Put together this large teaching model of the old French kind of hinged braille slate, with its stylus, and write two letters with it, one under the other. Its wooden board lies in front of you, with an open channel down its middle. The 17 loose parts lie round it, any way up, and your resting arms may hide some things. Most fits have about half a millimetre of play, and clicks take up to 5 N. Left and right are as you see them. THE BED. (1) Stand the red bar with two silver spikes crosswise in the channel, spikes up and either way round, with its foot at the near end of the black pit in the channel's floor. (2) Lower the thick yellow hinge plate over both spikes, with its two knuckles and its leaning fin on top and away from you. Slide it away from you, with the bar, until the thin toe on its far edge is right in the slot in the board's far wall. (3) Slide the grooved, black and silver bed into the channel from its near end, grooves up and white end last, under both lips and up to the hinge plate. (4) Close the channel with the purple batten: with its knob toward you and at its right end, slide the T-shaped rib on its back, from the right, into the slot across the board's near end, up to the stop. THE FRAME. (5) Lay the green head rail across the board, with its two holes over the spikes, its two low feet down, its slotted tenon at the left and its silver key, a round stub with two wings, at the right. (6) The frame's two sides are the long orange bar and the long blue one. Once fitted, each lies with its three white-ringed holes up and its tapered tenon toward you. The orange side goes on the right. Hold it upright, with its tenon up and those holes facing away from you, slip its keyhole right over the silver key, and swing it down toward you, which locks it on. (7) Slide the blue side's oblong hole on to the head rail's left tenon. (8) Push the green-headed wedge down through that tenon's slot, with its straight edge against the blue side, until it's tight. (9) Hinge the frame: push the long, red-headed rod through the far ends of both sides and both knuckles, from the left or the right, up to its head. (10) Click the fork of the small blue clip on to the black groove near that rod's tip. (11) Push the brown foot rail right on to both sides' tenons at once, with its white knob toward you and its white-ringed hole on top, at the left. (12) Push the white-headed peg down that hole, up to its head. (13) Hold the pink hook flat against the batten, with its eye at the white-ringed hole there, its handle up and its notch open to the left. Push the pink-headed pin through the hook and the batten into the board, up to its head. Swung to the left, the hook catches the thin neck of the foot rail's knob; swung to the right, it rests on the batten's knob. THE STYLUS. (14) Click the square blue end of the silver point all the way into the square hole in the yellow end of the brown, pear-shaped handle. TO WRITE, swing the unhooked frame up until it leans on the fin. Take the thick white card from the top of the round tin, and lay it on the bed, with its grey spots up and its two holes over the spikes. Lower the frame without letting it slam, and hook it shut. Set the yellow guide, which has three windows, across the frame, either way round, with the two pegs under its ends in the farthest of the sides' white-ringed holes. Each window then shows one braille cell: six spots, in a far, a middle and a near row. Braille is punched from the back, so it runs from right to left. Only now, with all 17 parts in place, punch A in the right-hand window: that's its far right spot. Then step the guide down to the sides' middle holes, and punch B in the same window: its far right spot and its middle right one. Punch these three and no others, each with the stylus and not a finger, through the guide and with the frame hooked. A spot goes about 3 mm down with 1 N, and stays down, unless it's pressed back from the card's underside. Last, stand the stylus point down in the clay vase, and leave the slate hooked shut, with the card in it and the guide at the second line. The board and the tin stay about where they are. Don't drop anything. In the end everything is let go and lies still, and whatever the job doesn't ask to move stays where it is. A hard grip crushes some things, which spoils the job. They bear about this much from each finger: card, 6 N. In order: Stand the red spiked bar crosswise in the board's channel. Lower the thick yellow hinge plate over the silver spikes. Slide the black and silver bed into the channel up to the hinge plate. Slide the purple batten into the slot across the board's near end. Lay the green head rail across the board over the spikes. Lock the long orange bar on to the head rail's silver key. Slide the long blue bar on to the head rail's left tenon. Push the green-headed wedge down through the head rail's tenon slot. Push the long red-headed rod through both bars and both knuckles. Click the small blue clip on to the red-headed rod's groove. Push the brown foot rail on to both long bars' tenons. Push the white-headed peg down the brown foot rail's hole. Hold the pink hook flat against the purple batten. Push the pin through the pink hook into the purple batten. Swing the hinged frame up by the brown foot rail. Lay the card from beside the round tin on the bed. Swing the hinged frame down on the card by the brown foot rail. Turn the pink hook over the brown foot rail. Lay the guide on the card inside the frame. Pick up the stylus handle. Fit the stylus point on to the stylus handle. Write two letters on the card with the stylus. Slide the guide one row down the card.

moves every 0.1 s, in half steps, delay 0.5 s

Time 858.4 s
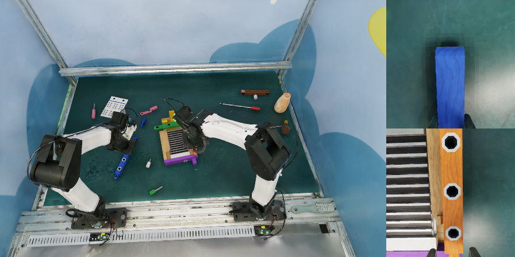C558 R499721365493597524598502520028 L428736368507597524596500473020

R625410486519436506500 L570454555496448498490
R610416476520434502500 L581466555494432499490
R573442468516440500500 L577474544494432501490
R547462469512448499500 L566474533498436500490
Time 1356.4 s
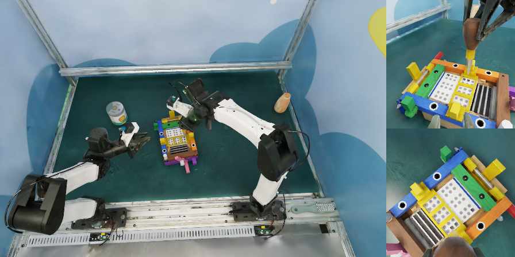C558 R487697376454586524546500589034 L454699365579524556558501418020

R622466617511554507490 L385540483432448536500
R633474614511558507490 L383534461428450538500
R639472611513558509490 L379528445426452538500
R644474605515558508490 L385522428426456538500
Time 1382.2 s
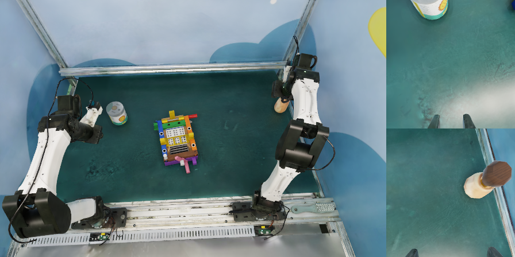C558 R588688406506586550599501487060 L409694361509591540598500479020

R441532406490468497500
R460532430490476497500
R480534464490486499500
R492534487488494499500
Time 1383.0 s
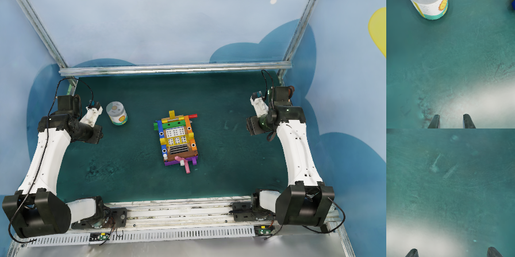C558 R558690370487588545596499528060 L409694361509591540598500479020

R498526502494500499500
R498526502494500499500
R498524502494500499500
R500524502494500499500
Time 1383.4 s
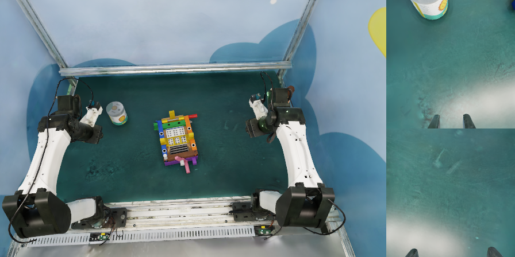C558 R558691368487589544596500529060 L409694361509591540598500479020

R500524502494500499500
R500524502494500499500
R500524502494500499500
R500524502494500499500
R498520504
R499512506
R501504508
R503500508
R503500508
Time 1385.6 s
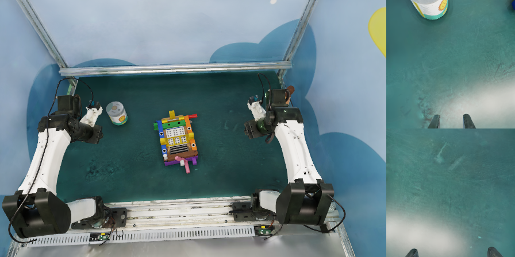C558 R557694368486590541595501530060 L409694361509591540598500479020

R445482510506494501500 L500500500500500500507
R446480506508496501509
R444478502508496501509
R436478499508492503506
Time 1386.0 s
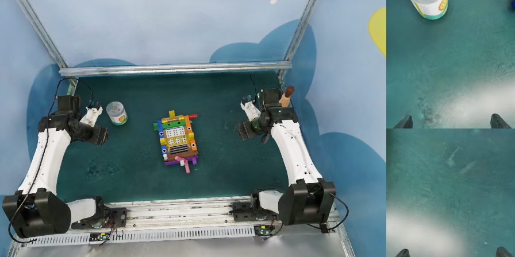C558 R550694368483590540592500539079 L409694361509591540598500479076

R444478500508496503500
R467478510508502503500
R471476509508504503500
R475476511508504503500
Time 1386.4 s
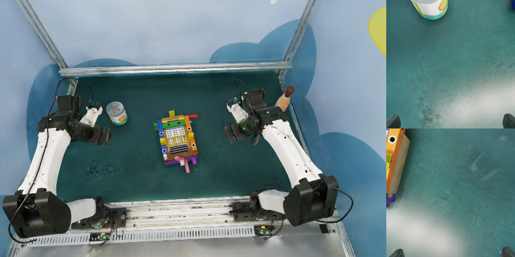C558 R538695366479590538588501548088 L409694361509591540598500479090

R473476509508502503500
R477478511508502503500
R487482510508504501500
R495486511506506501500
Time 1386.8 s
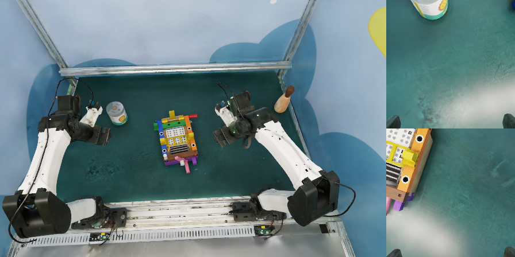C558 R529695363476590536584501554090 L409694361509591540598500479090

R501492508504506500500
R505496506502506500500
R504498504
R504498504
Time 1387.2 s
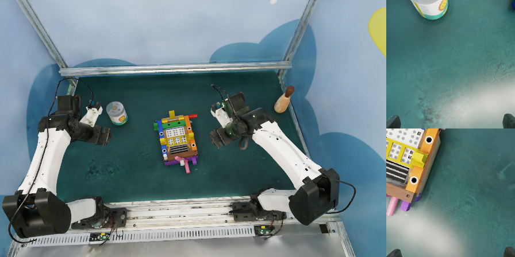C558 R526695361475590535583501556090 L409694361509591540598500479090

R504498504
R504498504
R504498504
R504498504
R502498504
R502496504
R500496504
R500496504
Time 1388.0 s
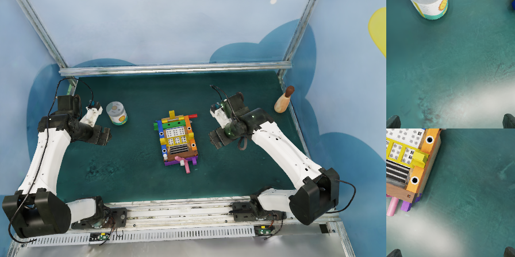C558 R525695361476590535583501555090 L409694361509591540598500479090

R500496504
R500496504
R500496504
R500496502
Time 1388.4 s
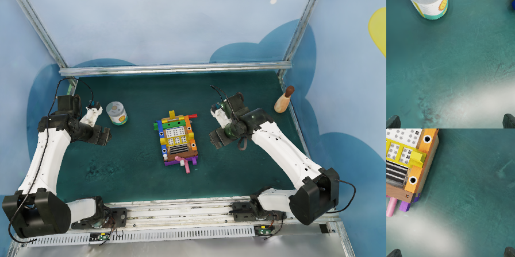C558 R526695361477590536584500554090 L409694361509591540598500479090

R500496502
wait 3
R502500502506500503500
R506500501513502509500
R511522493519502512500
R515536488524500515500
R509530495520500514500
R504522502522498514500
R497514506522496516500
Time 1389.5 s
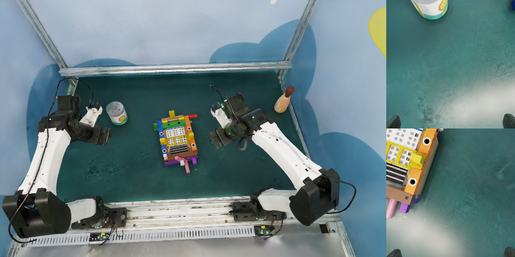C558 R526695361476590537584500554090 L409694361509591540598500479090

R498522500520496514500
R498516500517496512500
R492504505515496508500
R495502507513496509500
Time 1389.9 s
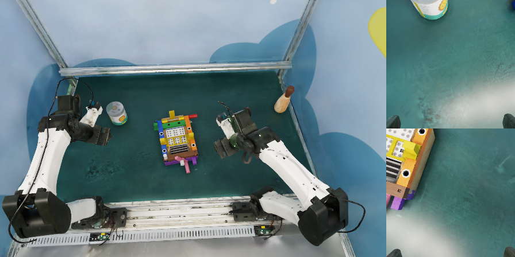C558 R529702357473585545585500552090 L409694361509591540598500479090

R495502507513496507500
R498508502511496507500
R496504502511494505500
R496502502504494504500
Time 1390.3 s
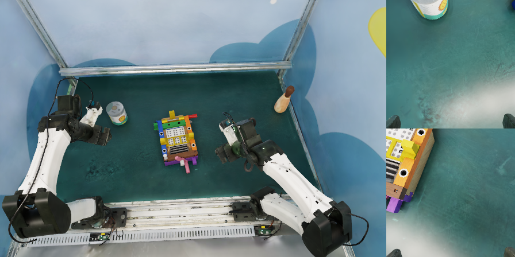C558 R531706356468580551586500552090 L409694361509591540598500479090

R496504500500494500500
R496502500
R496502500
R496502500
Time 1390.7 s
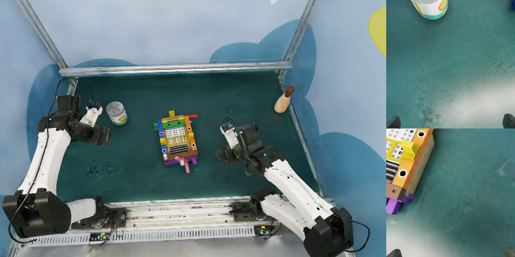C558 R531708355467576555586500552090 L409694361509591540598500479090

R496502500
R496502500
R496502500
R496502500
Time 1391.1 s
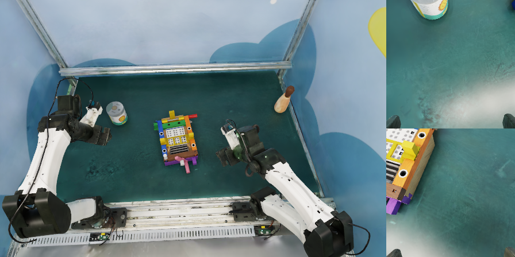C558 R531708355466575556585500552090 L409694361509591540598500479090

hold
hold
hold
hold
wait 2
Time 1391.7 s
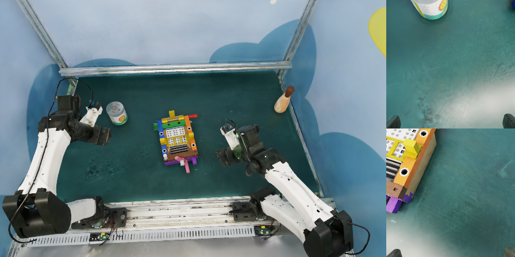C558 R531708355465576555585500553090 L409694361509591540598500479090

hold
hold
hold
hold
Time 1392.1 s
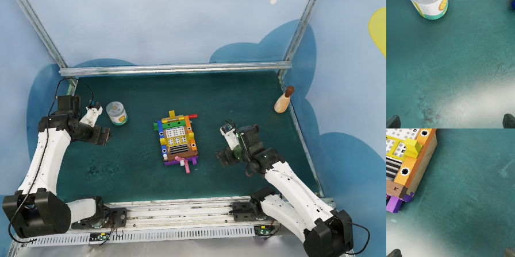C558 R531708355465576555584500554090 L409694361509591540598500479090

hold
hold
hold
hold
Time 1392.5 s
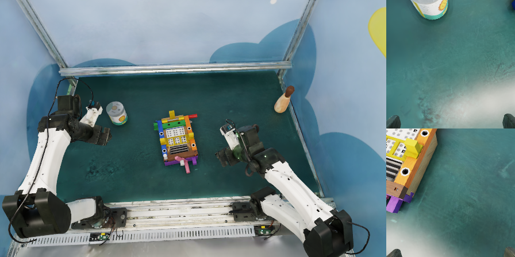C558 R531708355465576555584500554090 L409694361509591540598500479090

hold
hold
hold
hold
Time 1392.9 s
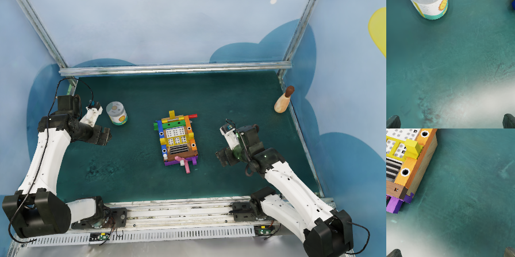C558 R531708355465576555584500554090 L409694361509591540598500479090

done
